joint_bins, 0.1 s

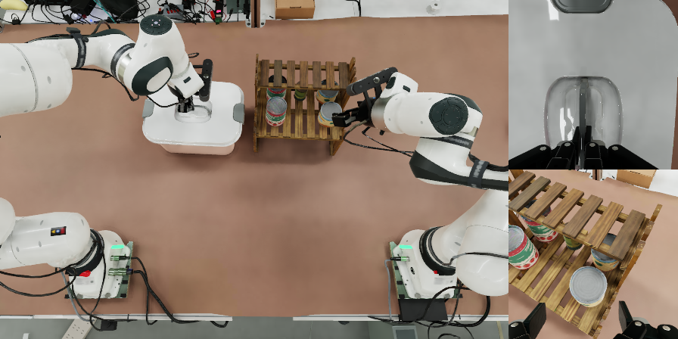R joints 58 -35 -26 -162 -54 159 52, 374 -253 286, 51 25 -82, 45 -89 0, 82. L joints 8 7 -43 -127 8 133 53, 448 225 192, 1 -1 -100, -100 7 -1, 8. Camera -78 6 1063, 33 1 -94, 0 -100 -1

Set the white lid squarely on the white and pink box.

128 128 128 128 128 128 128 234 128 130 129 130 130 127 127 1
